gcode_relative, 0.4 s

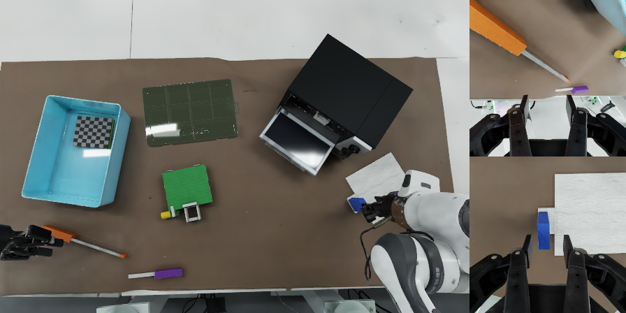R 424 -393 118, 4 -3 -100, 45 -89 5, 40. L 314 517 125, -30 -57 -77, 52 -77 37, 50. Camera 458 19 877, 14 -1 -99, -1 -100 1

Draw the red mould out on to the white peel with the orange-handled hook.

T1 G91 G1 X-0.1 Y-0.2 Z-1.0 A-0.2 B0.3 C0.1 S40.0
T2 G91 G1 X-2.7 Y47.0 Z-24.2 A2.0 B9.4 C13.9 S49.8
